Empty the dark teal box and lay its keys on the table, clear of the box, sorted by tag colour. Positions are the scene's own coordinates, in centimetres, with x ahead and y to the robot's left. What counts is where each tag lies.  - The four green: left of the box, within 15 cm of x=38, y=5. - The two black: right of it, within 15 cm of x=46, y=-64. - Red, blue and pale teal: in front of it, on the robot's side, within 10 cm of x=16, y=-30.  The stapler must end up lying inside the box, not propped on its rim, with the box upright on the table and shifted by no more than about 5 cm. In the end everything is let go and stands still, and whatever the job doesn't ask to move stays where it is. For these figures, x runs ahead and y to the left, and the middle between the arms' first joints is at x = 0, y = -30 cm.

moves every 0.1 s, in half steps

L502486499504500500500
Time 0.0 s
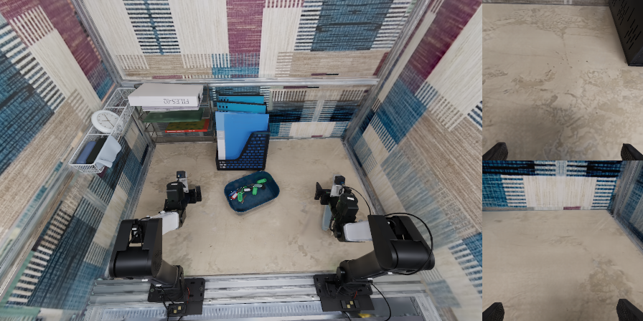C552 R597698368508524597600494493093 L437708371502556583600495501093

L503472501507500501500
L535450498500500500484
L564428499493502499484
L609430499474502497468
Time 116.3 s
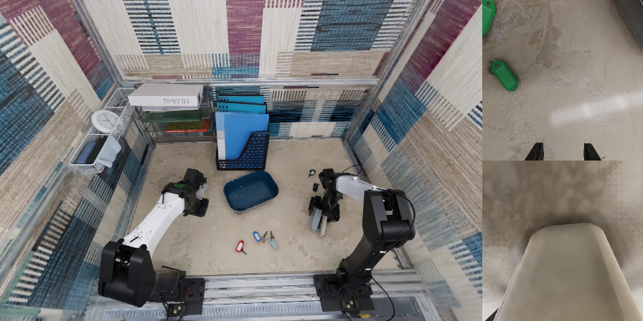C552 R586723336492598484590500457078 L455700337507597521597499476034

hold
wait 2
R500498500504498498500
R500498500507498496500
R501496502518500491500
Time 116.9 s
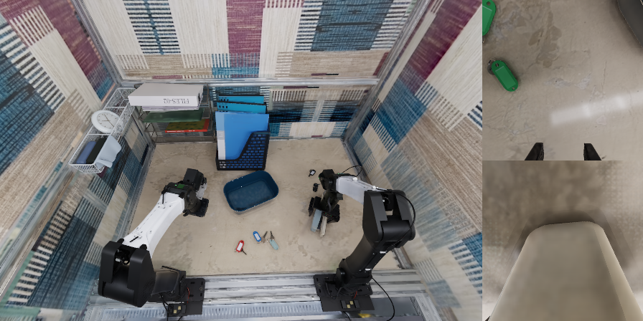C552 R586723335493599485590500457078 L455700337507597521597499476034

R500494504527500487500
R501494506527500487500
R504492513523504488500
R505492520518506491500
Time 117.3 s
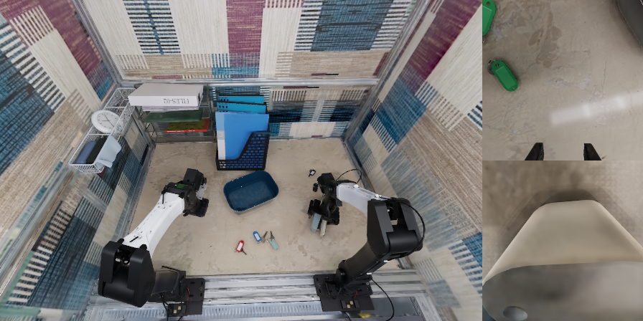C552 R585723334497600494591500459078 L455700337507597521597499476034

R505492520514506493500
R504492516511504495460
R504490513510504497460
R504490512507504496460
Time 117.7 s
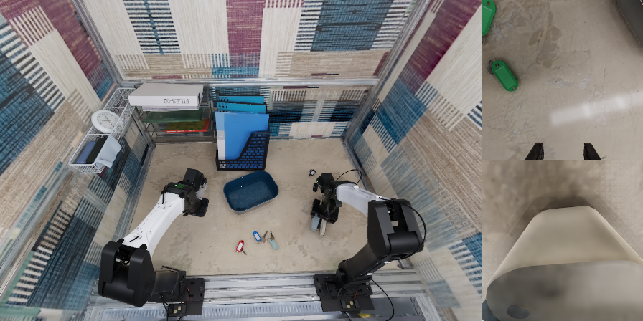C552 R586723335499600497591500458053 L455700337507597521597499476034

R503492510507502496460
R503492510505502497460
R501492506504500500460
R500482504
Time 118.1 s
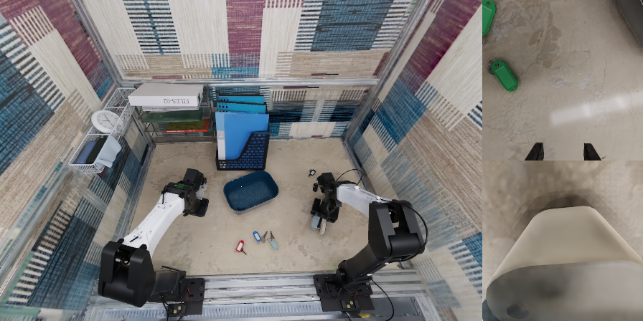C552 R586723336500600499591500458053 L455700337507597521597499476034

R499472503
R500440500
R500410500
R500388500
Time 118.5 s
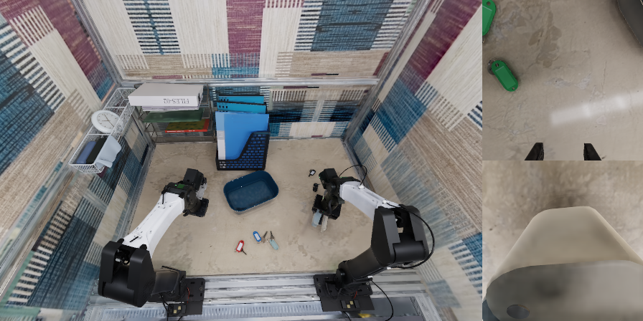C552 R586714338500600503591501458053 L455700337507597521597499476034

R500384491
R502412481489500501490
R502440472487500500490
R502472472487500500490
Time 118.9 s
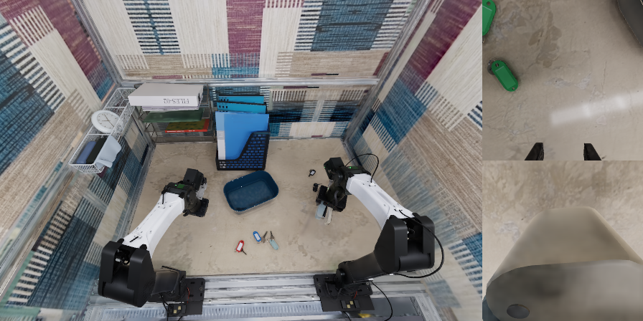C552 R586700339500600504590502457053 L455700337507597521597499476034

R502486477488500499490
R501490488493500499490
R500490496
R500490500
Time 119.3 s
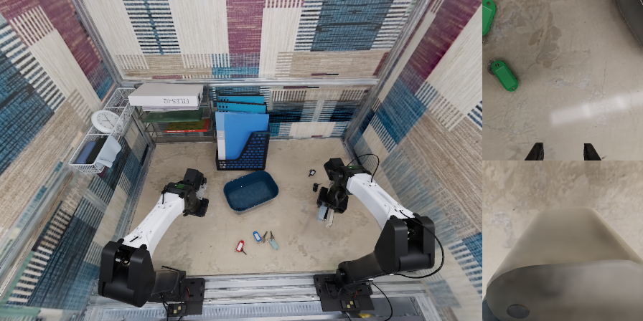C552 R586700337500600500590500457053 L455700337507597521597499476034

R498490501
R498492501
hold
hold
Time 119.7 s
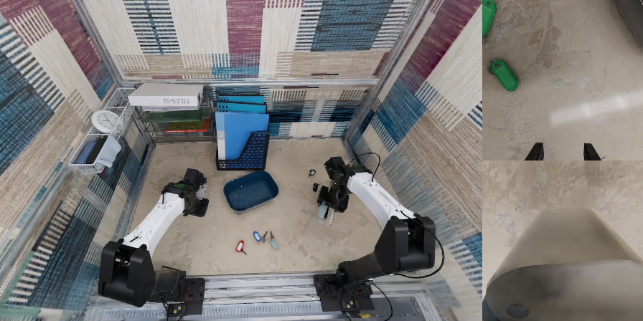C552 R586698337500600500590500457053 L455700337507597521597499476034

hold
hold
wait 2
R487502506501502502490
R474502511499506503490
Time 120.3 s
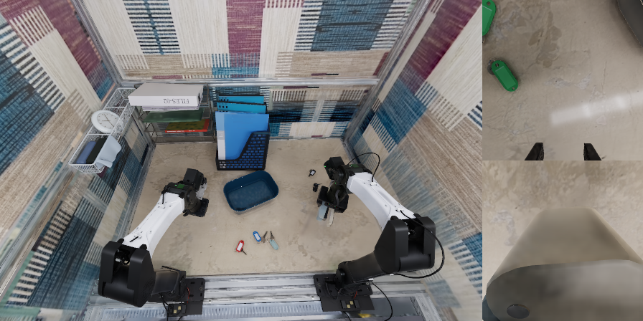C552 R585698337500600500590500457053 L455700337507597521597499476034

R440502523502514504490
R412504535501522506490
R380506547502534508490
R361506556504544512490
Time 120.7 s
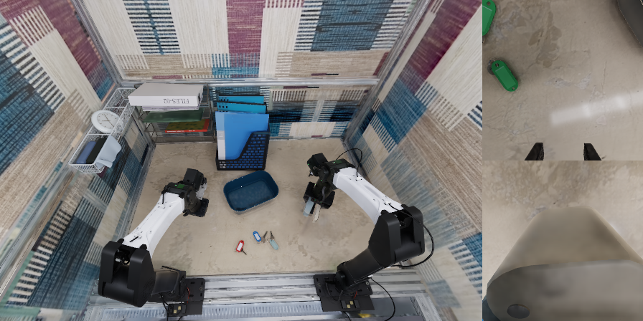C552 R570697342499600501588501452053 L455700337507597521597499476034

R350506562504550513490
R346506564504554513490
R346506564504556513490
R348506563504556513490
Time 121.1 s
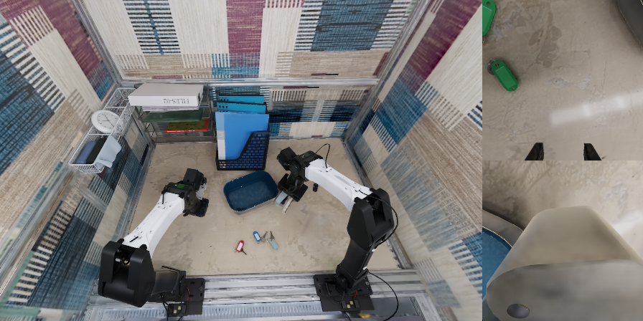C552 R545697352495600505577507436053 L455700337507597521597499476034

R350506562504556512490
R352508561502556513490
R358516556500554509490
R368524548496552506490
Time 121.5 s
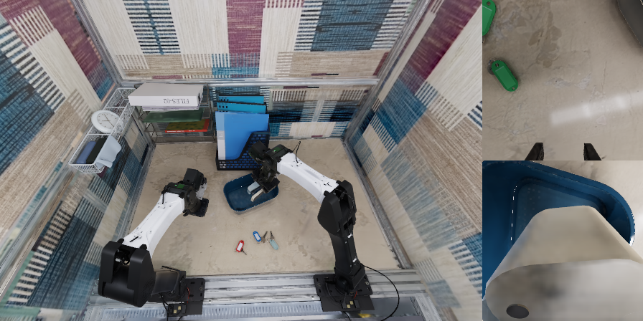C552 R517697363488599512559517421053 L455700337507597521597499476034

R414556530489542496490
R458584514485532487490
R503606496478520478490
R518608496478514478490
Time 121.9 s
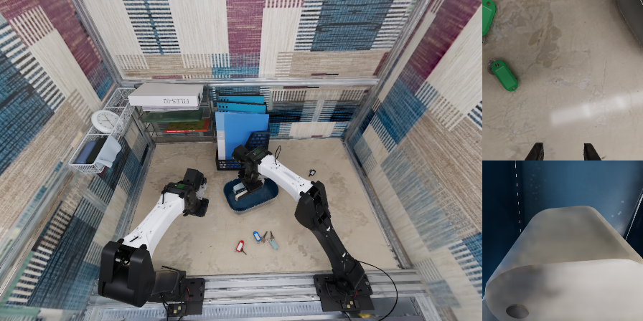C552 R506707365492599507549510413053 L455700337507597521597499476034

R520592499484508481490
R517574498487506484490
R514556502492504488490
R513548504493502490490
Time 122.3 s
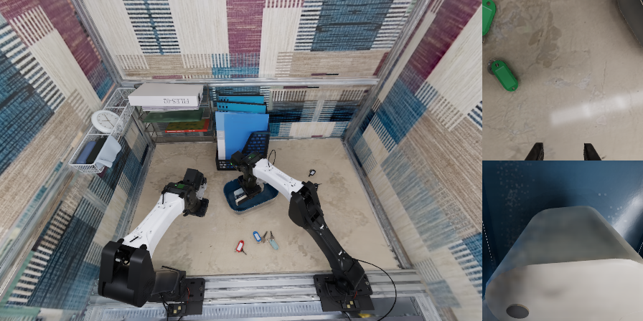C552 R507717365497600501548502412053 L455700337507597521597499476034

R514536502494502492490
R514528502496502493490
R516522501496502493490
R516520501496502493490
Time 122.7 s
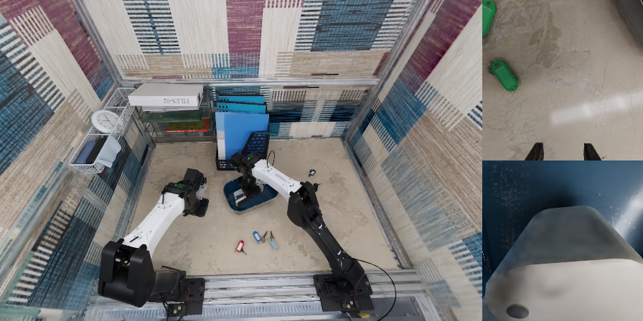C552 R507719365498600500548501412053 L455700337507597521597499476034

R516520501496502493490
R516520501496502493490
R515518499497502495490
R512514501
R508508498
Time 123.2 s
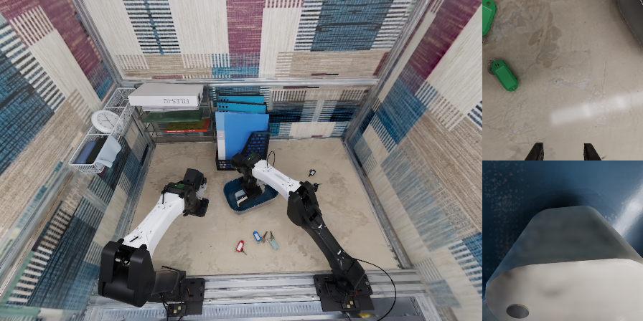C552 R508721365500600499547499412053 L455700337507597521597499476034

R502504499
hold
hold
hold
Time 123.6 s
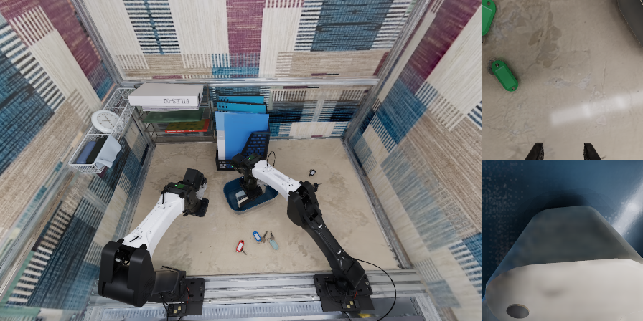C552 R509722365501600498547498412053 L455700337507597521597499476034

R496498502
R496496502
R498496501
R498496501
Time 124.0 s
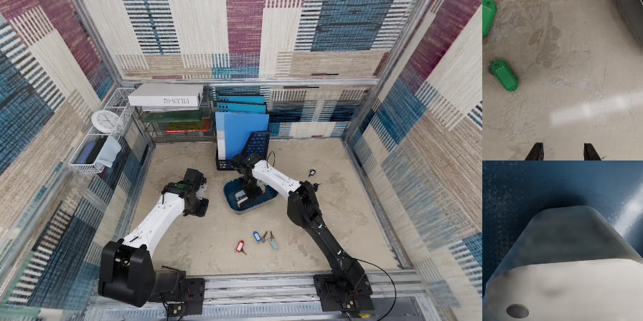C552 R509722365501600499547498412053 L455700337507597521597499476034

R498496501
R498492501
R498492501
R498492501500500500524
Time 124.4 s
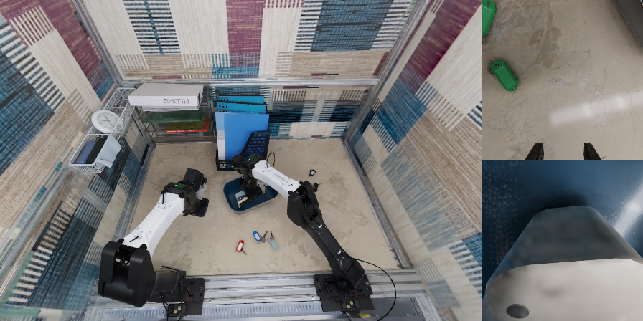C552 R509722365501600499547498412054 L455700337507597521597499476034

R498494501500500500524
R498494501500500500521
R503504496
R506508495
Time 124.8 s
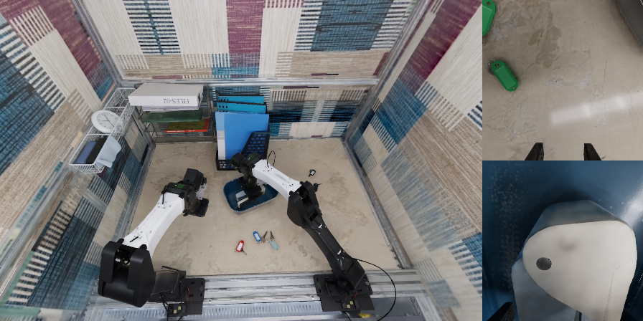C552 R508720366500600500547500412076 L455700337507597521597499476034

R504506496
R503494496500500500500
R499482498504500503500
R500444500509500509500
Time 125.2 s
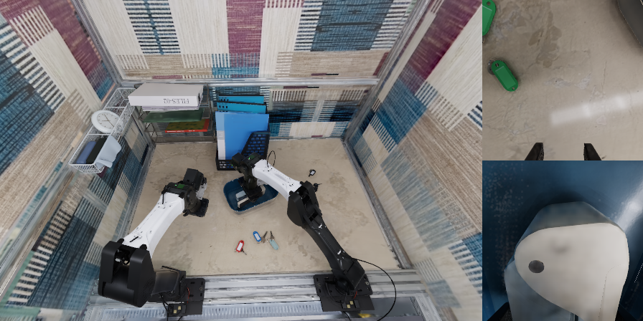C552 R509721365501600498547498412076 L455700337507597521597499476034

R499406503516500514500
R513360500521502519500
R528334497524506521500
R571366476513510513500
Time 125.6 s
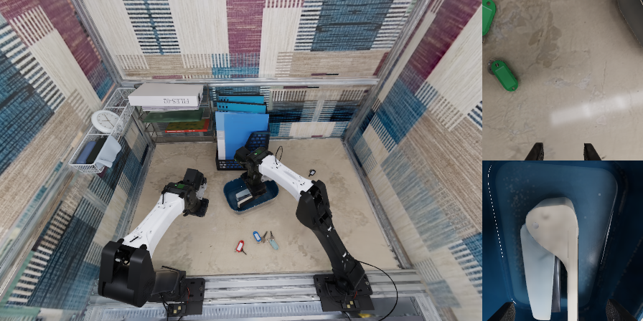C552 R512704362496600505546506411076 L455700337507597521597499476034

R608414461501516502500
R621458455493518495500
R612476460490518494500
R578482468494512496500
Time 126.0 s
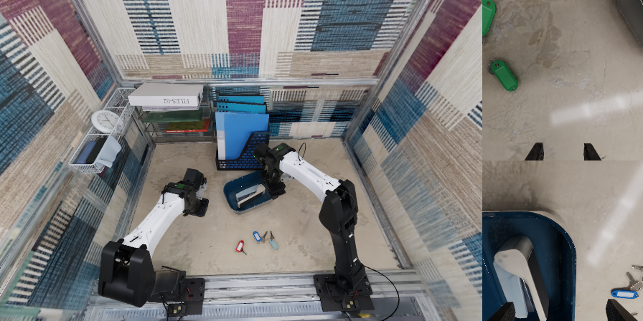C552 R531697356500600500537500407076 L455700337507597521597499476034

R553480476497506499500
R526480485
R513484489
R505486493
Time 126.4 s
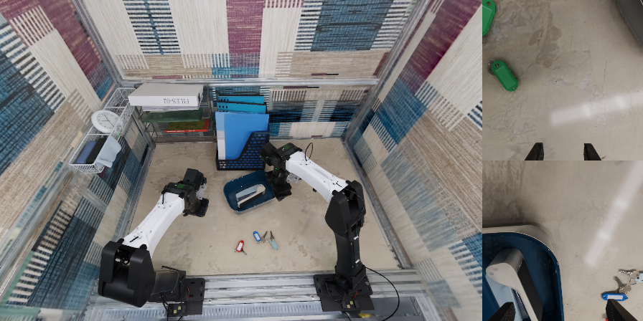C552 R536696354501600499535499406076 L455700337507597521597499476034

R504486494
R504486494
R503488496
R501490497
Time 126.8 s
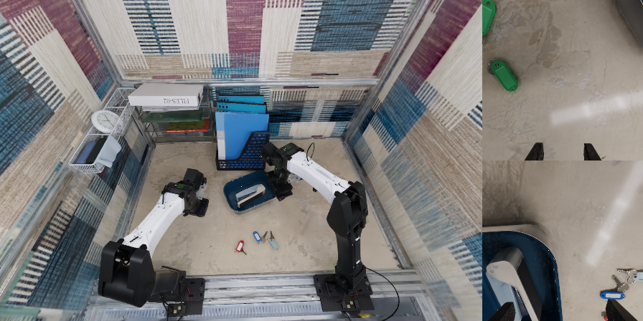C552 R536694353500600500535500406076 L455700337507597521597499476034

hold
hold
hold
hold
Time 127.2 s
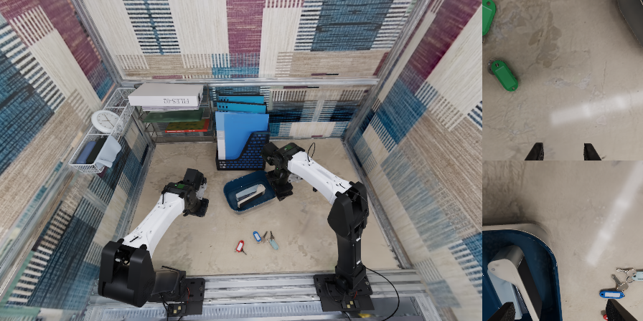C552 R536694353500600500535500406076 L455700337507597521597499476034

hold
hold
hold
hold
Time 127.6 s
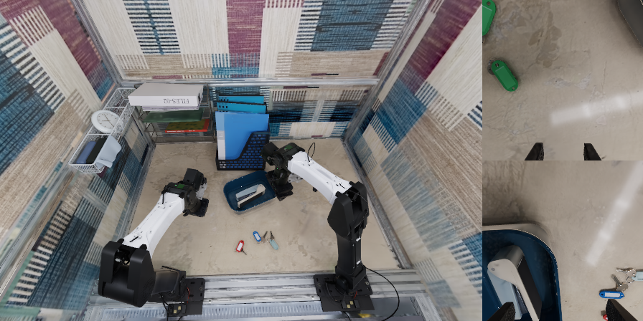C552 R536694353500600500535500406076 L455700337507597521597499476034

hold
hold
hold
hold
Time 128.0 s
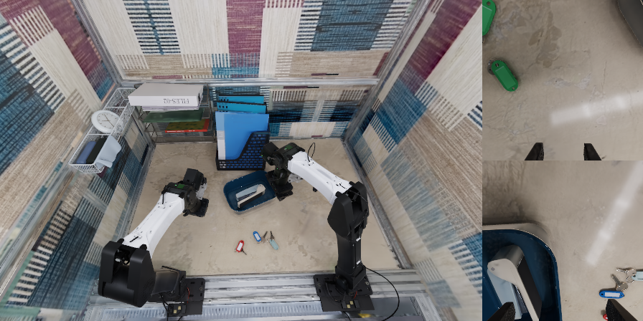C552 R536694353500600500535500406076 L455700337507597521597499476034

hold
hold
hold
hold
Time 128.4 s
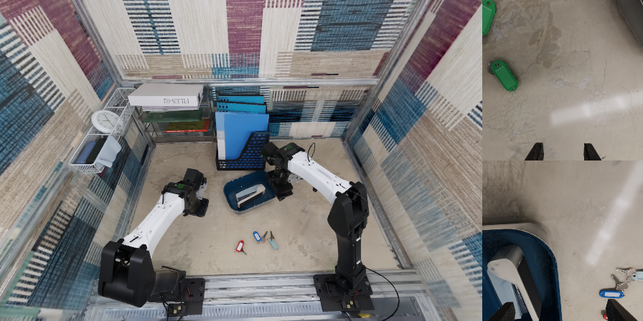C552 R536694353500600500535500406076 L455700337507597521597499476034

done
